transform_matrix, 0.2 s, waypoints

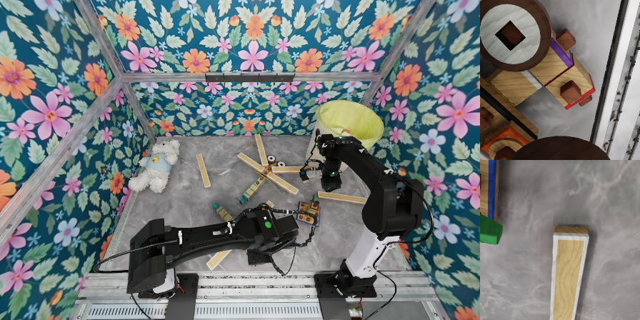R 352 -317 124, -4 -22 -98, 99 -11 -1, 57. L 91 4 124, 0 -2 -100, -100 -9 0, 51. Camera -46 62 799, 62 0 -78, 0 -100 0
right matrix: 0.105 0.994 -0.038 0.352 0.969 -0.111 -0.219 -0.317 -0.222 -0.014 -0.975 0.124; gripper: 0.057
left matrix: 0.091 -0.996 0.003 0.091 -0.996 -0.091 -0.016 0.004 0.016 -0.001 -1.000 0.124; gripper: 0.051

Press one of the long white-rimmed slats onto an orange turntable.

right matrix: 0.163 0.986 -0.046 0.360 0.954 -0.169 -0.248 -0.337 -0.252 -0.004 -0.968 0.088; gripper: 0.058
left matrix: -0.021 -1.000 0.001 0.086 -1.000 0.021 -0.001 -0.003 0.001 -0.001 -1.000 0.084; gripper: 0.010
